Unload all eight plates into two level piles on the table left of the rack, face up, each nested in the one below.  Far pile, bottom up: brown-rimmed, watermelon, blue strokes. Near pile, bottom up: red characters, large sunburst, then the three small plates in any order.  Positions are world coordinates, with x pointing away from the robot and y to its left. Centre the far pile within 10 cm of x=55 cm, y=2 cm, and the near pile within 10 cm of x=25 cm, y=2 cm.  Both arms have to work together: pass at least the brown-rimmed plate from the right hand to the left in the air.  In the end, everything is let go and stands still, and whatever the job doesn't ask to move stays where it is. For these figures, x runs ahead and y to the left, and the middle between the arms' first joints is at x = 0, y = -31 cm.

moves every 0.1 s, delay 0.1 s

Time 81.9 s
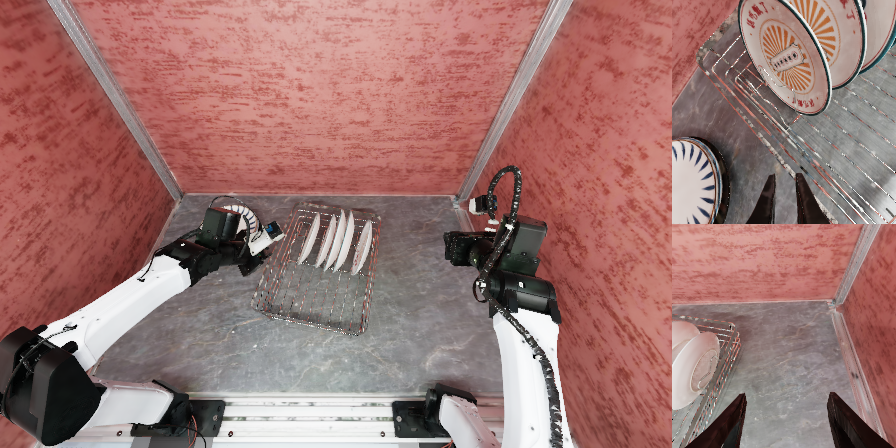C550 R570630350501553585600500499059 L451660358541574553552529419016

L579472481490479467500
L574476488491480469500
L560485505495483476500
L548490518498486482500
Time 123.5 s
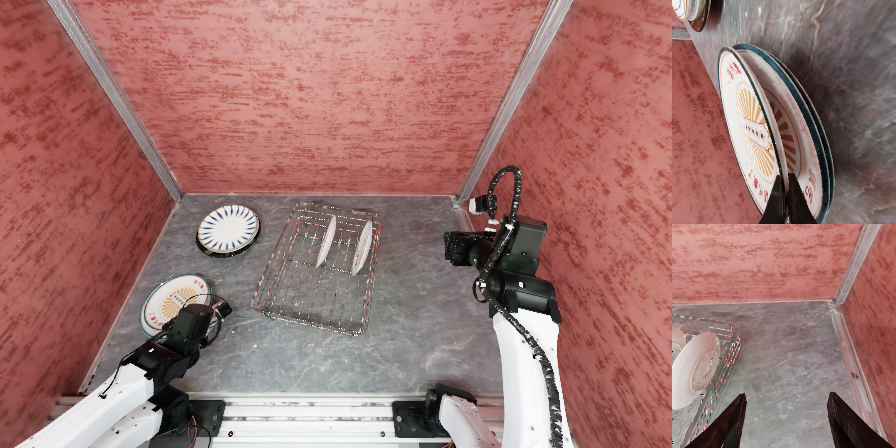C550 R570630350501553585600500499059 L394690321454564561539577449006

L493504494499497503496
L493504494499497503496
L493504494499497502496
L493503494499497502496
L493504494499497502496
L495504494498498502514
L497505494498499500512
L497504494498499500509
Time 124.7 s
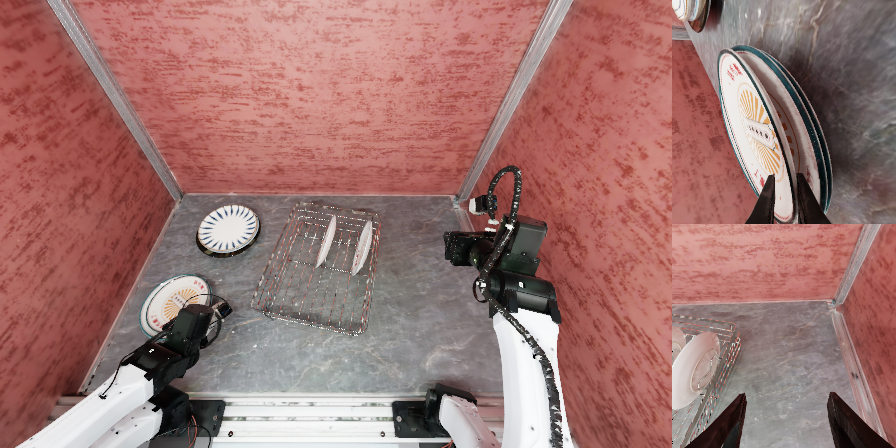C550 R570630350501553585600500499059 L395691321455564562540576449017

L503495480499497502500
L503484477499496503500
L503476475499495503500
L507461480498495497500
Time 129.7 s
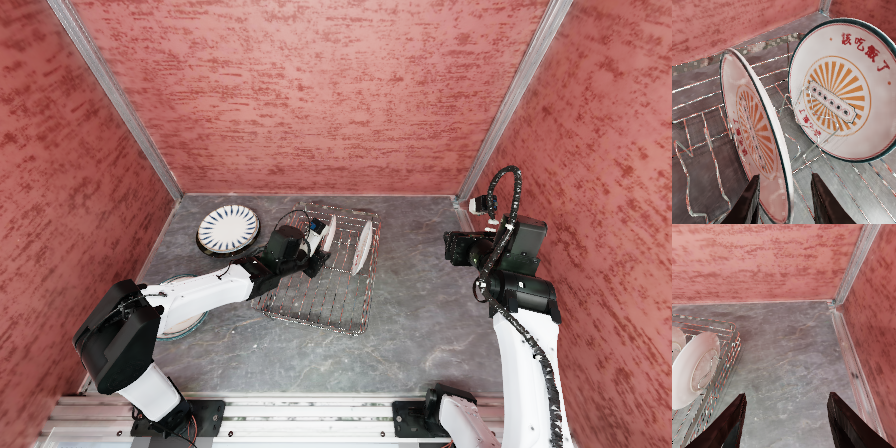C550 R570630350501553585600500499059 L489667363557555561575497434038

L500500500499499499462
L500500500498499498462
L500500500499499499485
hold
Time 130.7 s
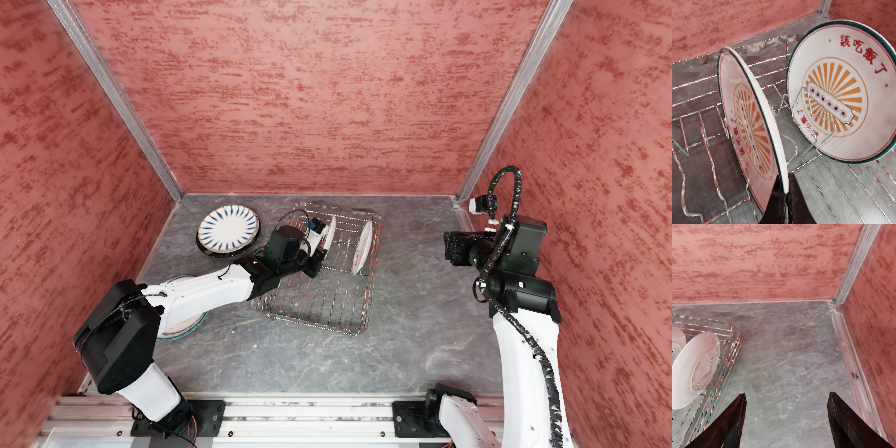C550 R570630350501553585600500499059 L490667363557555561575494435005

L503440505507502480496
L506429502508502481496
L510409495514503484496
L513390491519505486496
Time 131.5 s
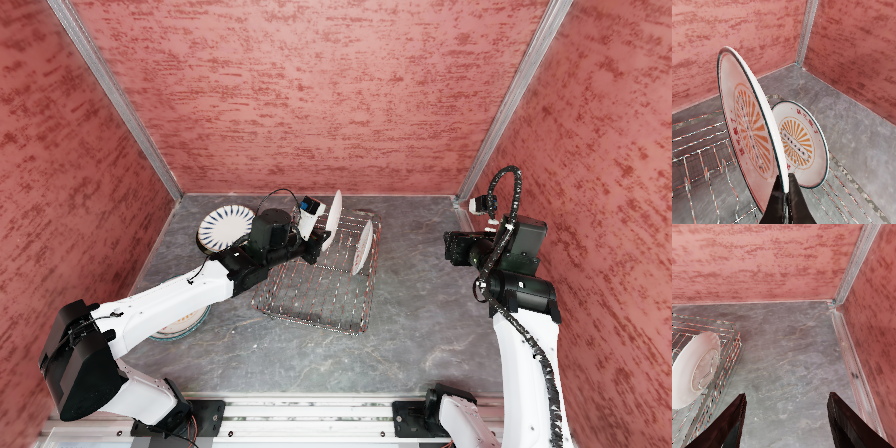C550 R570630350501553585600500499059 L493641359568539562571488430005

L436454462513494525496
L415480468506485535496
L399499471501478542496
L391509471498475547496
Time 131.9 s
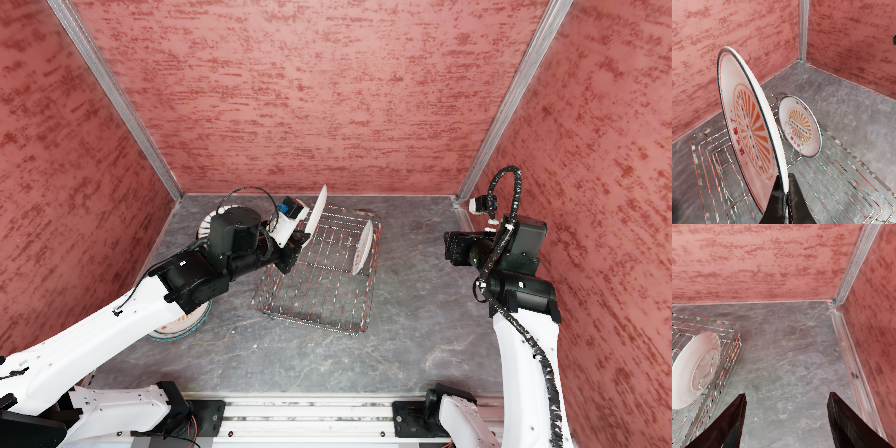C550 R570630350501553585600500499059 L478625344559546566570511430005

L386513470497474549496
L382513469497474550496
L385520469497478548496
L389525471498482545496
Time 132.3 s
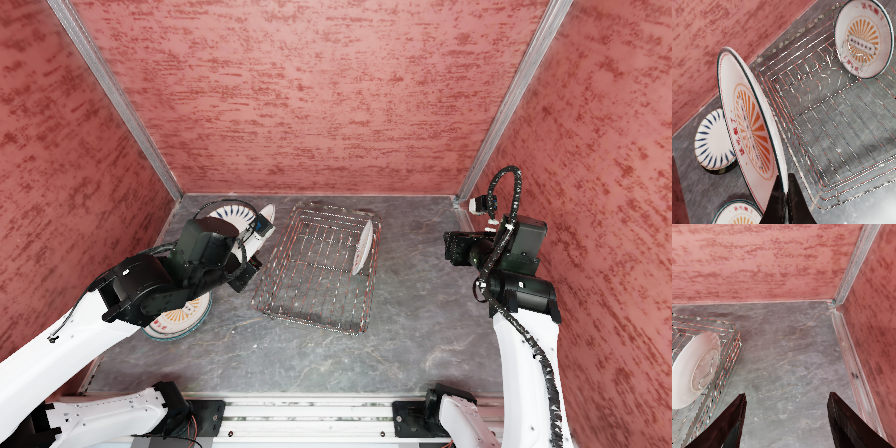C550 R570630350501553585600500499059 L453629337524566571574535443005

L398539474498486541496
L404552477497489539496
L412556480496492537496
L418553483497494534496
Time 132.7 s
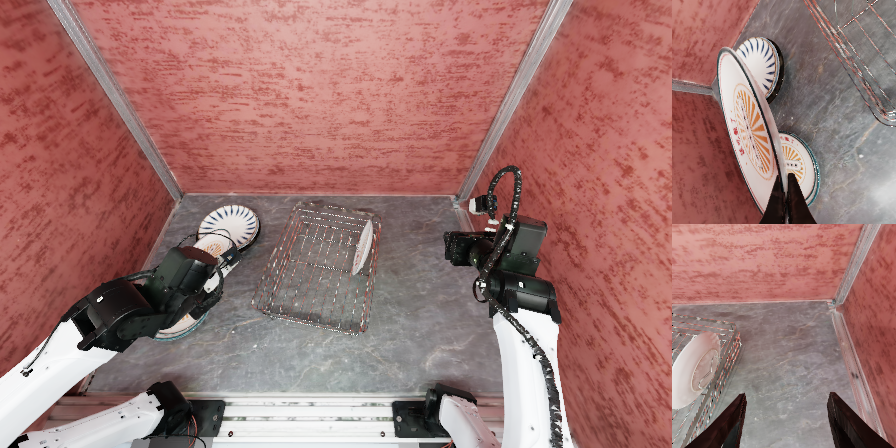C550 R570630350501553585600500499059 L421645326485573567562559448005

L424548487499496532496
L429545490500497531496
L442543495501498528496
L453540500502499524496
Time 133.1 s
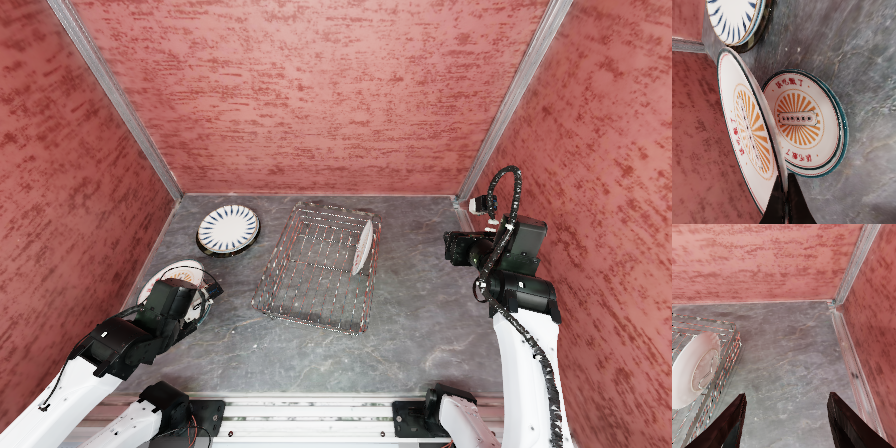C550 R570630350501553585600500499059 L399666319463572559547569445005

L471535506505500517496
L482530510507500512496
L490521512509500508496
L492514512510498506496
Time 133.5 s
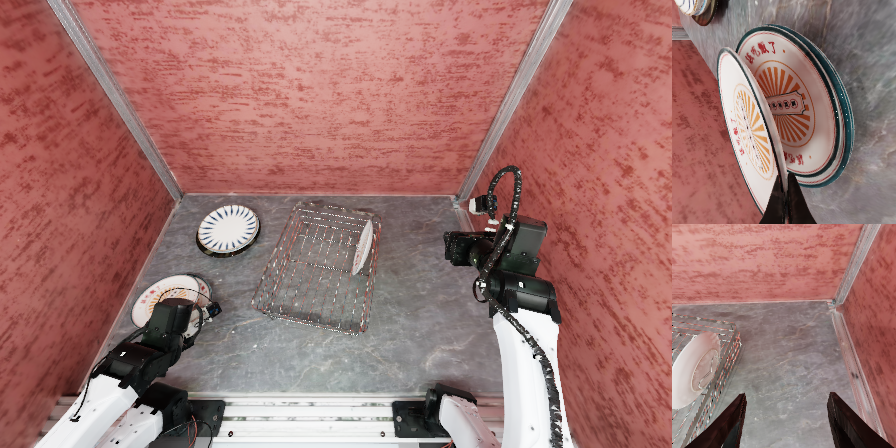C550 R570630350501553585600500499059 L391682317456569558537573442005

L493507510509497504496
L494505508507496502496
L495504504506496500496
L497505501504496499496
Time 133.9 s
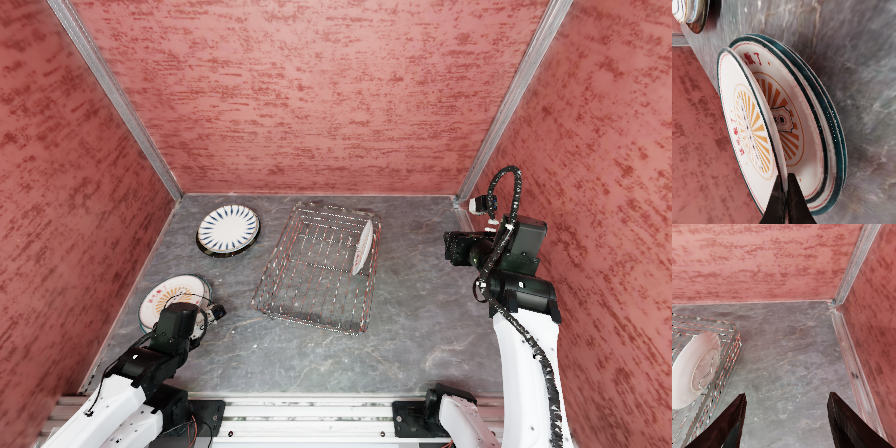C550 R570630350501553585600500499059 L392687319457567561536575444005

L496505499503496499496
L496504498502496500496
L495504497501497500496
L495504497
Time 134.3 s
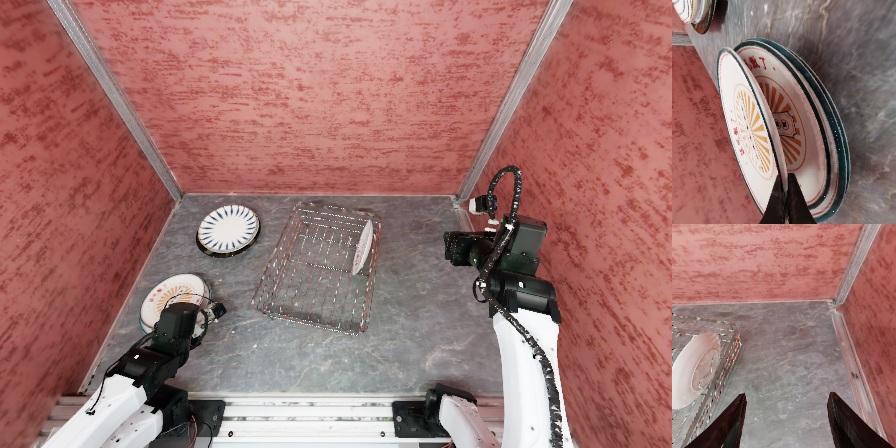C550 R570630350501553585600500499059 L392687320457566562538576446005

L495504497
L496504497
L495504497
L495504497
L496504497
L495504497
L495504497
L495504497
L496504497
L495504497
L496503497
L496503497
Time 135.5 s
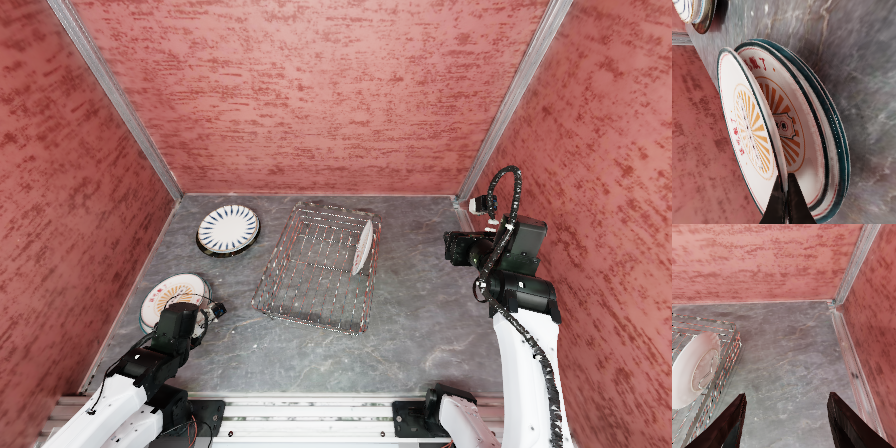C550 R570630350501553585600500499059 L392688321458565563538576447005

L496503496
L496503496
L496503496
L496503496
L496503496
L496503496
L496503497
L496502497
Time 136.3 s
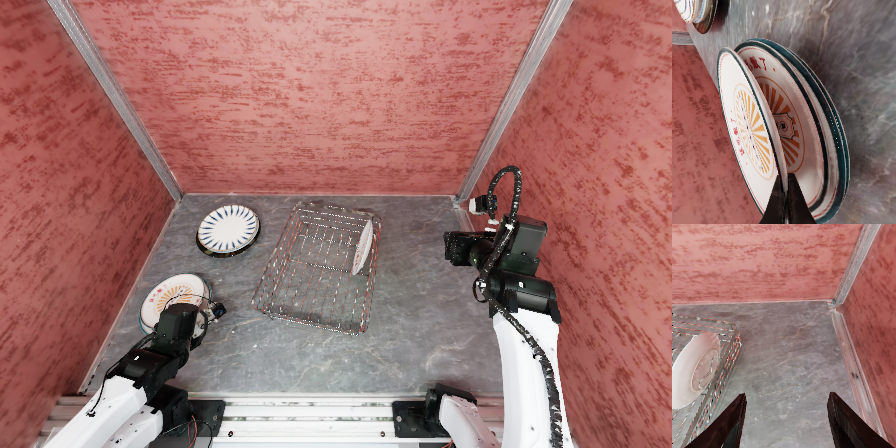C550 R570630350501553585600500499059 L392688320458565563539576448005

L496502497
L496502497
L496502497
L497502498499499501514
L499501498499500500512
L499501498499500501509
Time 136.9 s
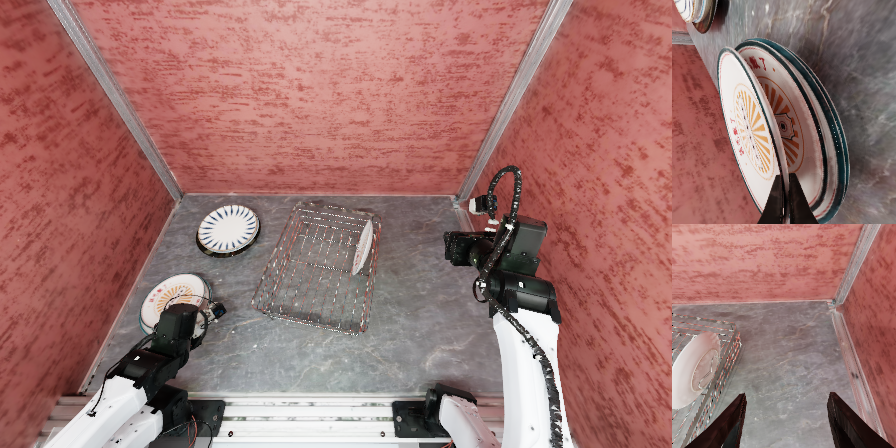C550 R570630350501553585600500499059 L392688320458565563539576448012

hold
L501500497
L502499495
L505497489
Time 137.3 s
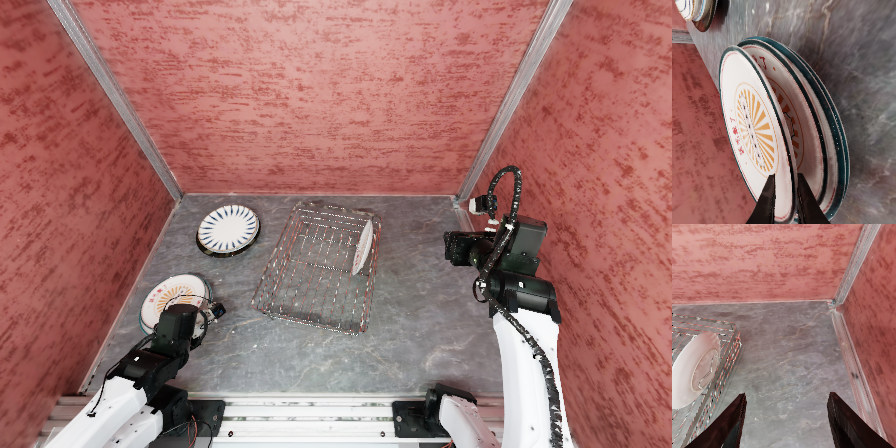C550 R570630350501553585600500499059 L392688320457565563539576448017

L507494484
L509486480
L508476478498497501500
L515461481499497495500
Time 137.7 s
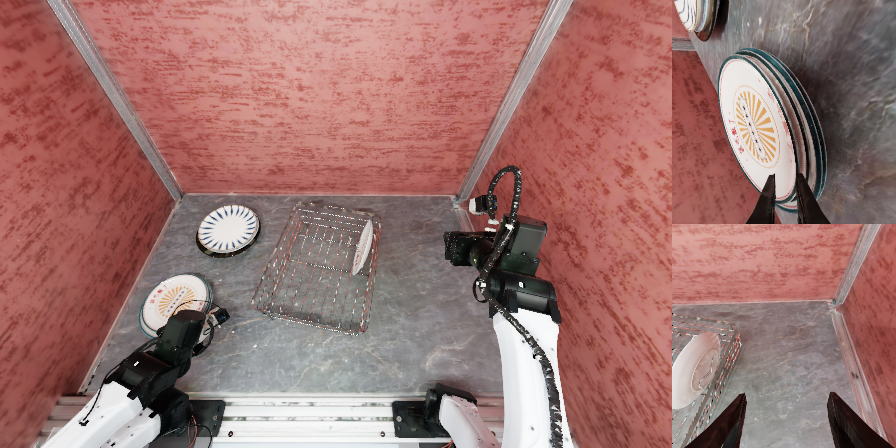C550 R570630350501553585600500499059 L397686317460565565538576448017

L520453482498497489500
L531447488498499479500
L540447493497501472500
L552454498495503467500
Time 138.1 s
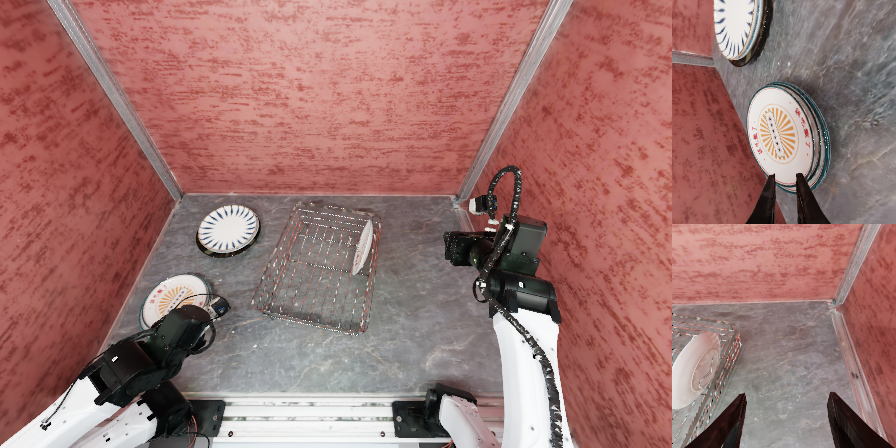C550 R570630350501553585600500499059 L407667317473566570550572452017

L562461501494506465500
L573478507492507469500
L580490512492507471500
L588499518493506473500
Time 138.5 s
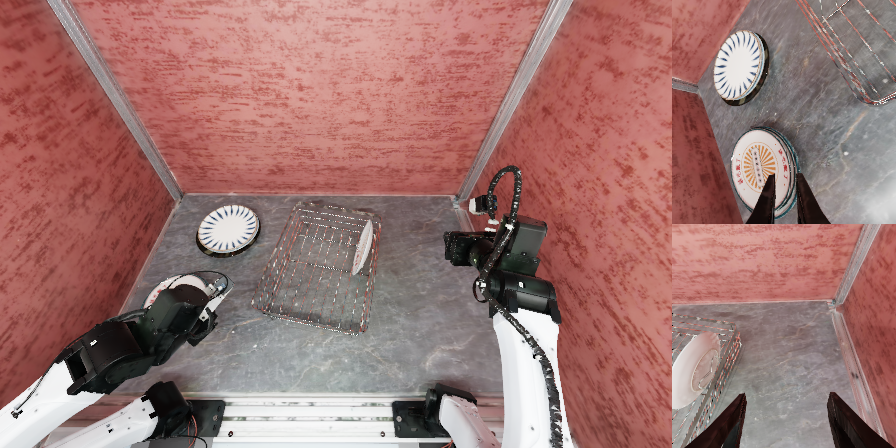C550 R570630350501553585600500499059 L425654320499571571569552449017

L592500523494505473500
L595495527497505471500
L597492529498505470500
L599487529499506469500
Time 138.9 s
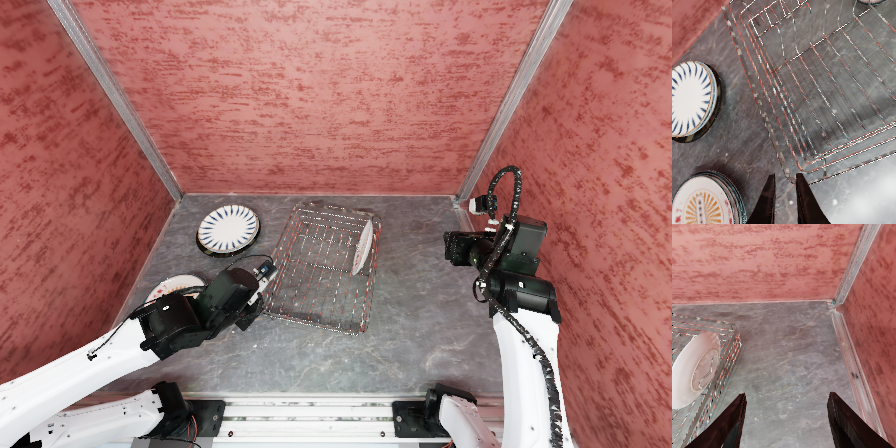C550 R570630350501553585600500499059 L451659328515575565575533443017

L601486529499506469500
L602487528499507470500
L601488527499507470500
L596489526499507473500
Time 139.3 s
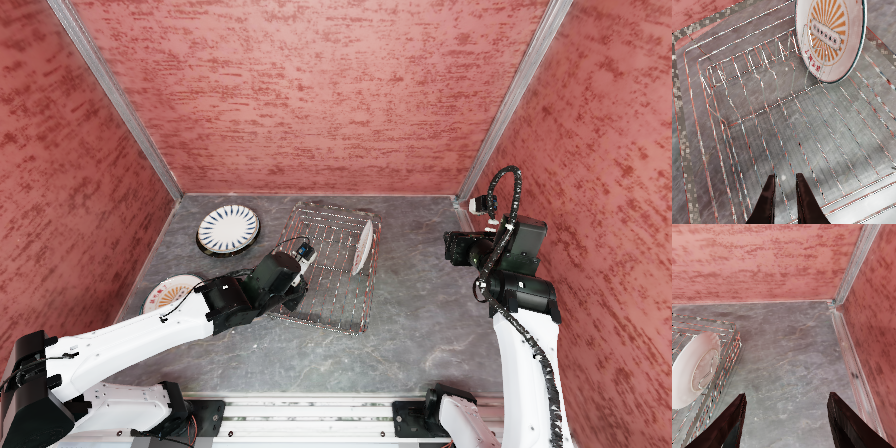C550 R570630350501553585600500499059 L479660338535570563580513441017

L590490526499507475500
L574494524500507480500
L560497522501506485500
L542498515501506489500
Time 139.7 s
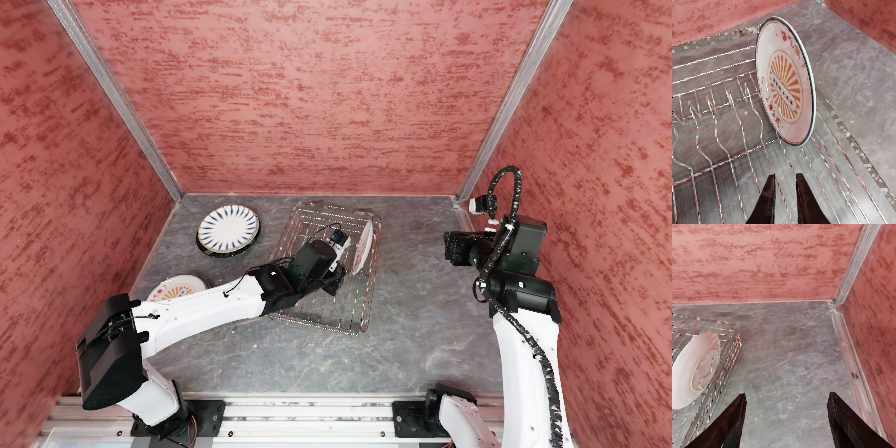C550 R570630350501553585600500499059 L501661347548563561580497440017

L531495511502505492500
L521493505502505494500
L517491501501505496500
L514492499501505497500
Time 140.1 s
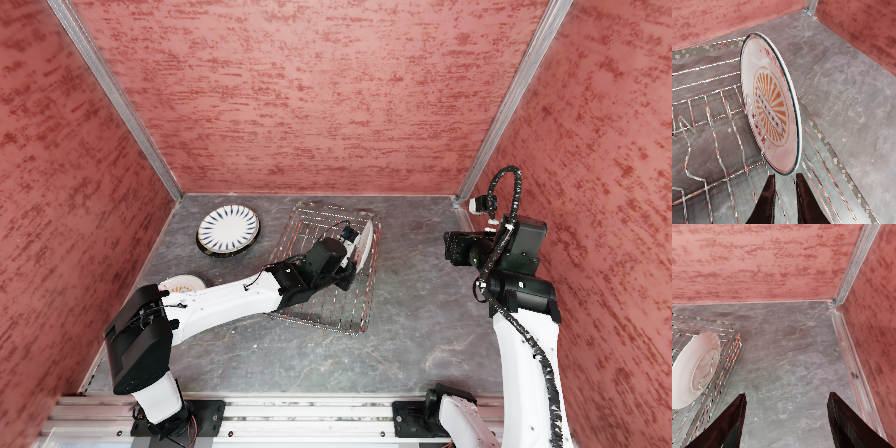C550 R570630350501553585600500499059 L509663351553559561579492439017

L512494498500505498500
L511497497500505499500
L510497497500505499500
L511497497500505499500
L510497497500505499500
L510497497500505499500
L510497497500505499500
L510497497500505499500
L510497497500505499500
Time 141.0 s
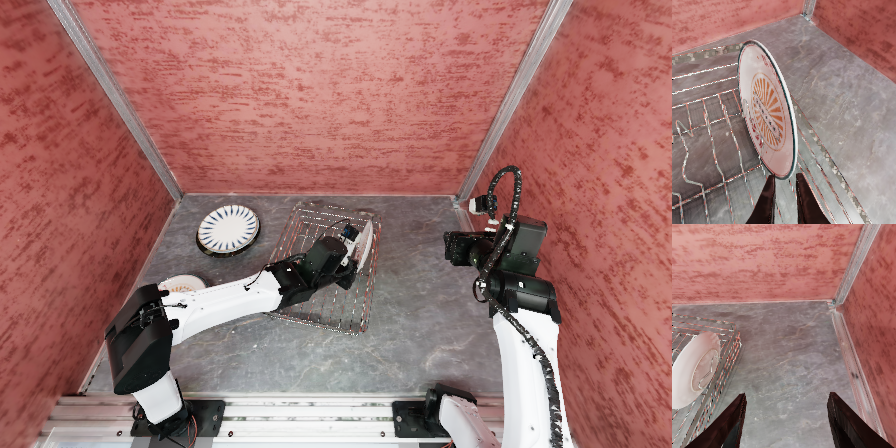C550 R570630350501553585600500499059 L510662351555558561578491438017

L509498498500504499500
L506499499
L503500499
hold
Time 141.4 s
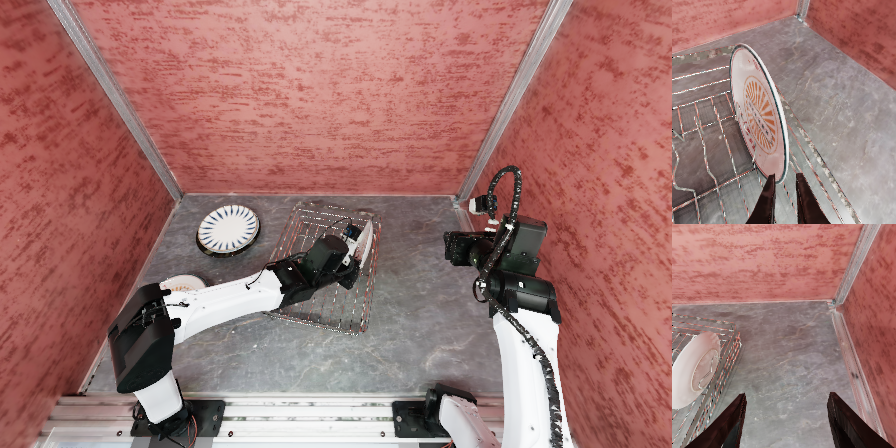C550 R570630350501553585600500499059 L512661351557557559576489436017

hold
hold
L504502504501501501522
L506504507501500500522
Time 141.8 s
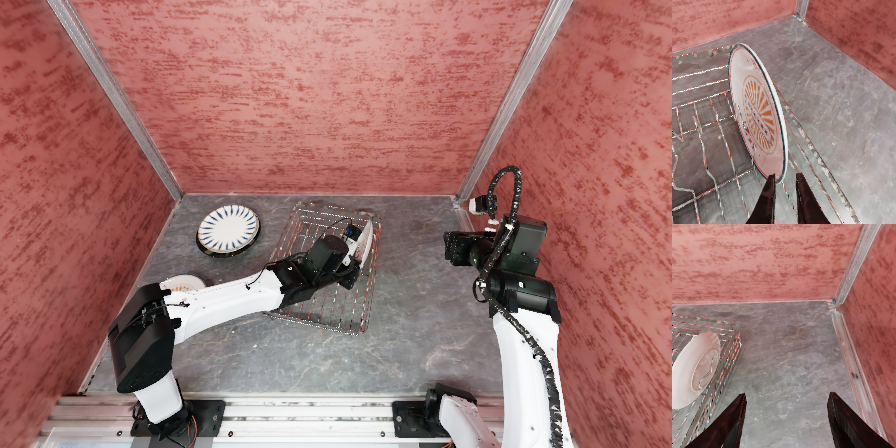C550 R570630350501553585600500499059 L512661351557557559576489436021

L510509512501500500512
L513513515
L512512516
L509508515
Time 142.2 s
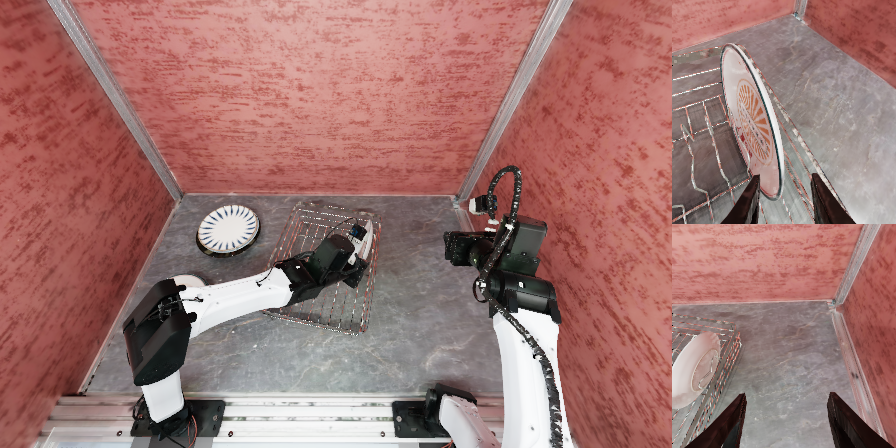C550 R570630350501553585600500499059 L515664353557557558576490436038

L503502511
L501498508
L499497505
L499498504
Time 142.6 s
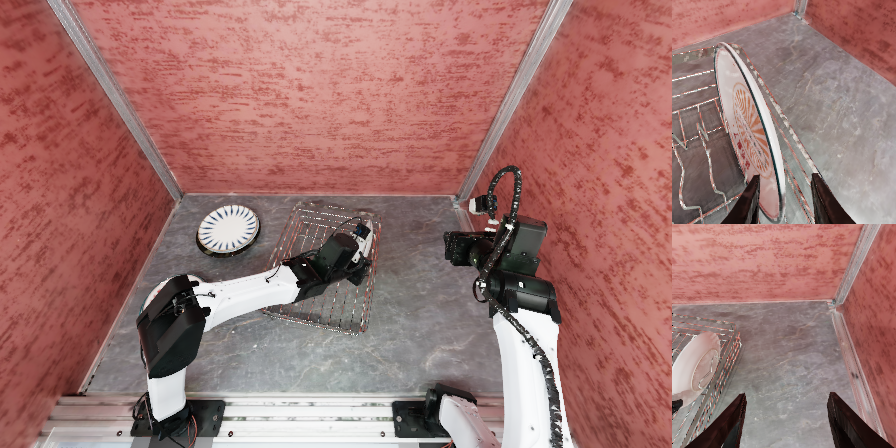C550 R570630350501553585600500499059 L518667356558557558576490435038

L498499504
L498499504
L498499504
L498499504
L498500504
L498500504
L498500503
L499500502
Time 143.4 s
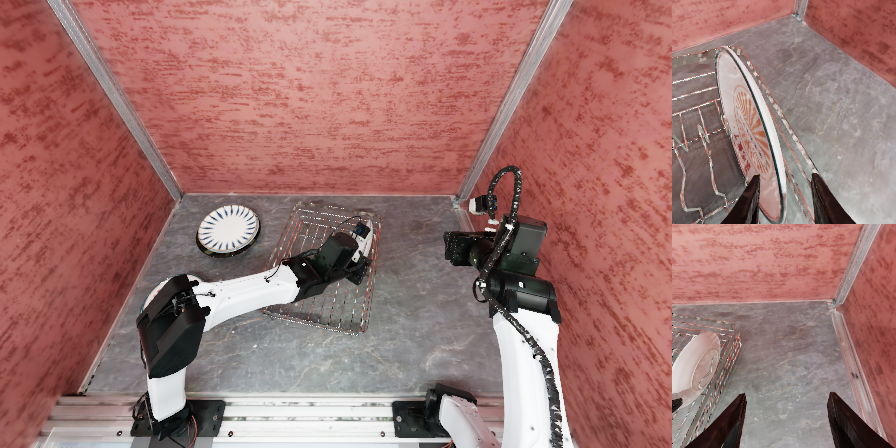C550 R570630350501553585600500499059 L518666356558557559576490435038

L499500502
L499500502
L499500502
L499500502
L499500502
L499500502
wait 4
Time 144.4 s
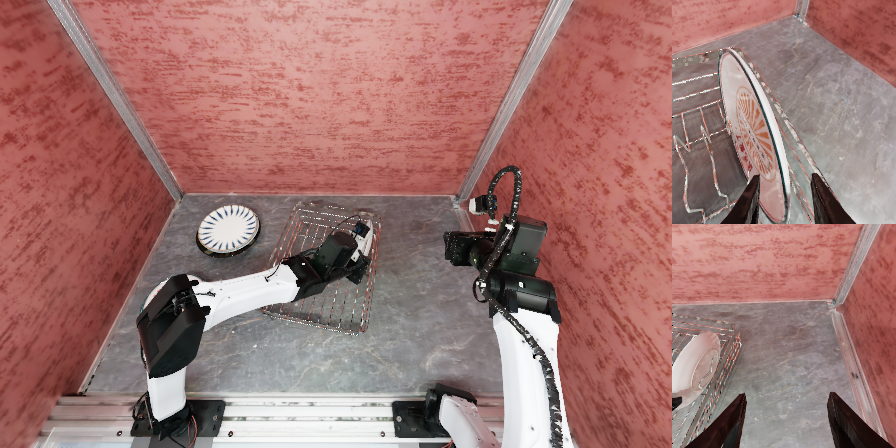C550 R570630350501553585600500499059 L518666357558557559576490436038

hold
L499500500499500499462
L499500501499499499462
L499501501499499499485
hold
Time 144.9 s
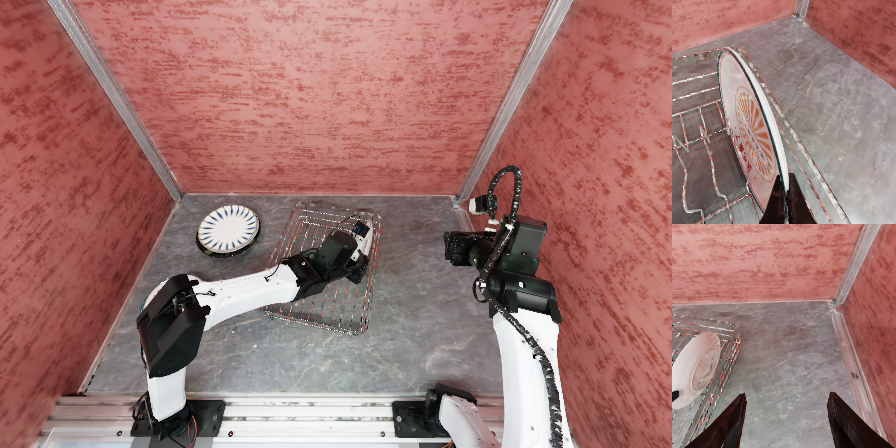C550 R570630350501553585600500499059 L518666357558557559576489436005

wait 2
L500489503502499496496
L501478505504499491496
L500465507504500485496
L499452508505500479496
L499440505505500479496
L500428501506500480496
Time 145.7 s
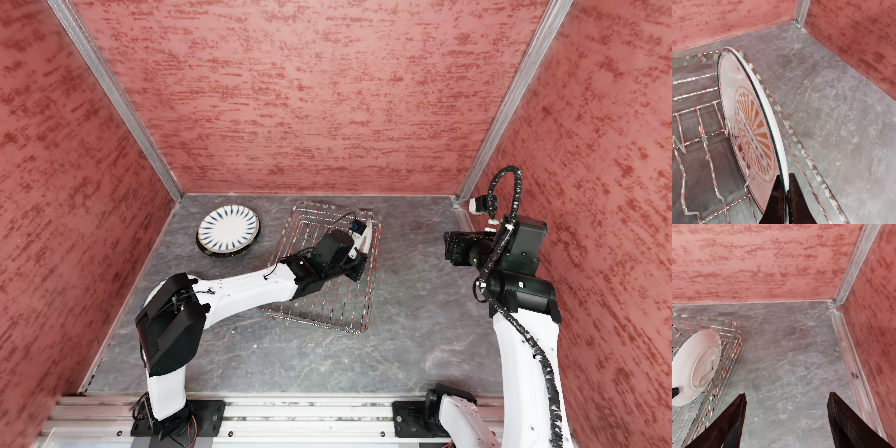C550 R570630350501553585600500499059 L517666359561554558575483436005

L504409495511500482496
L507391489515501484496
L499379476521500485496
L488375464525498486496
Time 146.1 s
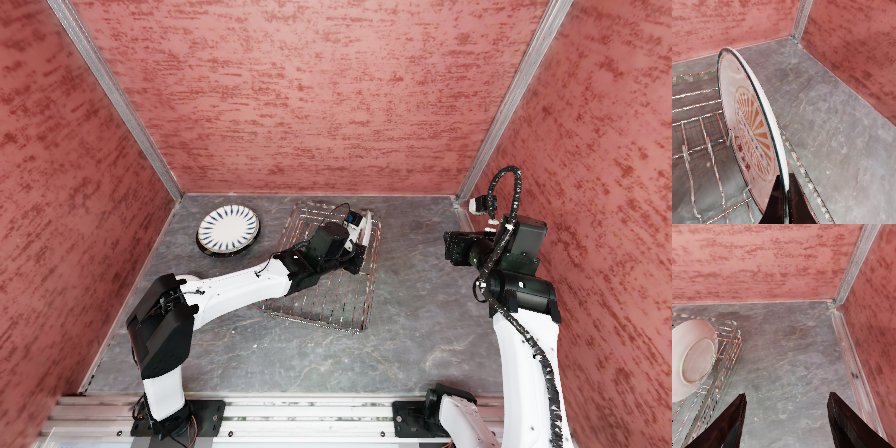C550 R570630350501553585600500499059 L517655359564549559575479437005

L464396454524496496496
L442422454520493506496
L419458465513489523496
L405484474508485536496
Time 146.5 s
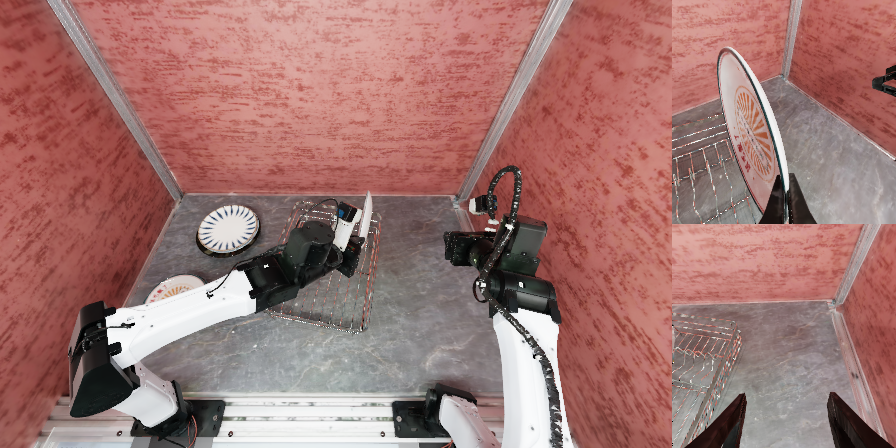C550 R570630350501553585600500499059 L510629345565536567574489433005

L395501478504483545496
L389509476502484551496
L385506474501484553496
L382498473502485553496
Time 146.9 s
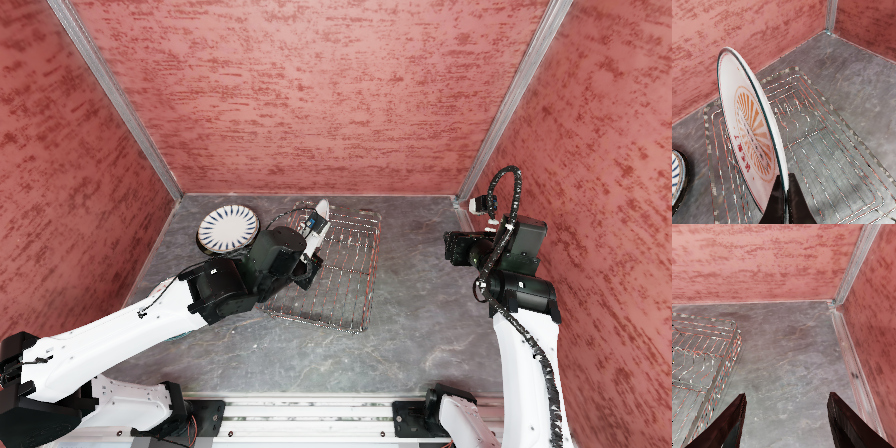C550 R570630350501553585600500499059 L482631338537557573579523443005

L382497474503486549496
L382502474503487546496
L387516477501489540496
L391532480499490537496
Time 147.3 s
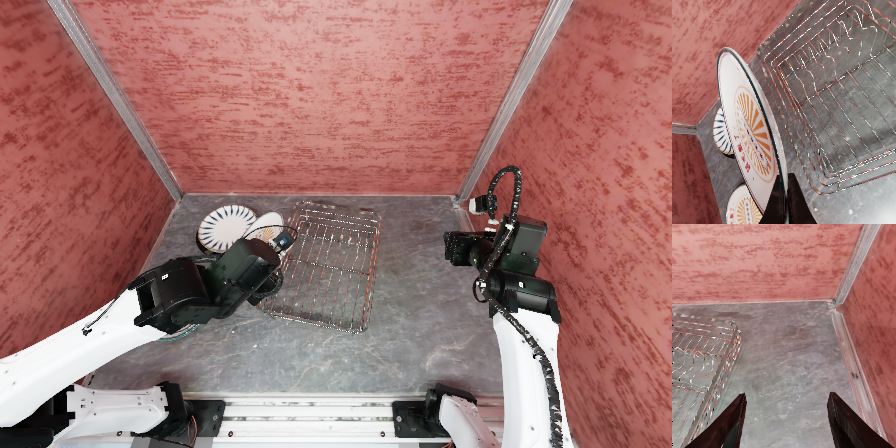C550 R570630350501553585600500499059 L453633331503567574568553449005

L398541482497491534496
L406542483497493531496
L412540485497494529496
L416538486498495527496
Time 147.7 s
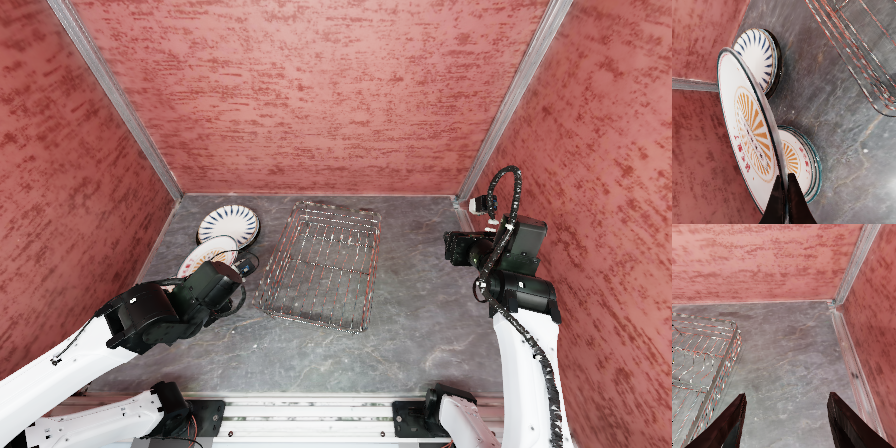C550 R570630350501553585600500499059 L423649325478571567555566448005

L421537489498496526496
L426537491498497525496
L442537496499499521496
L458537500500502517496
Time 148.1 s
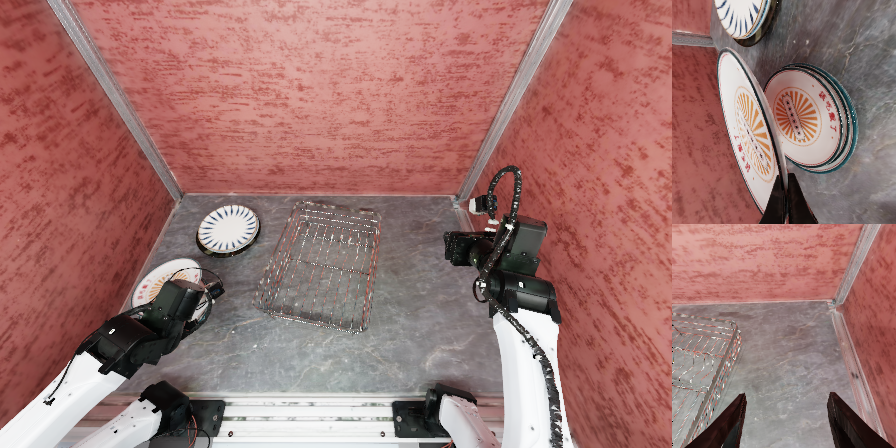C550 R570630350501553585600500499059 L397665319457569559544573448005

L481535507502505511496
L493532511505505507496
L500525513507504504496
L501518512509501502496
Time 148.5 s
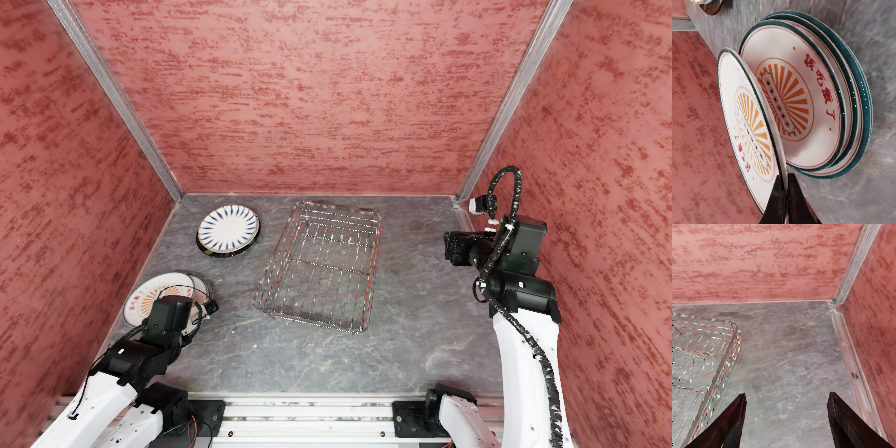C550 R570630350501553585600500499059 L389680318452566557535574443005

L502510510509500500496
L502507508507499498496
L502506504506498497496
L503507502504498495496
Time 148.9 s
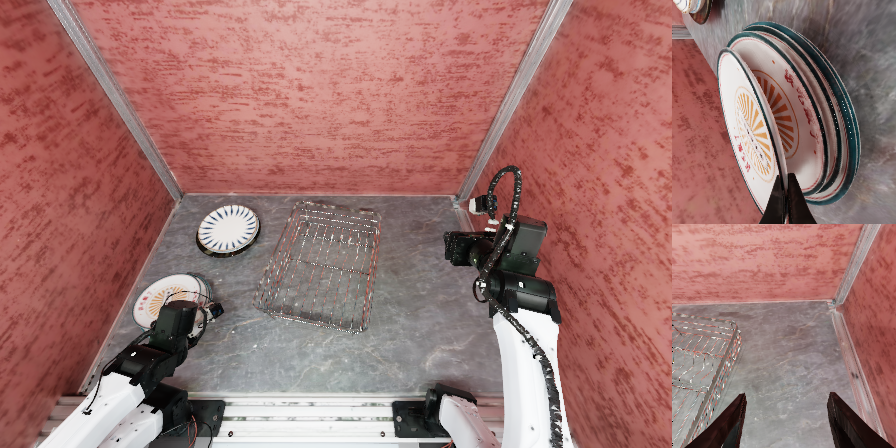C550 R570630350501553585600500499059 L390685319453565560535575444005

L502505500504498496496
L501504499503498497496
L501504498
L500504498
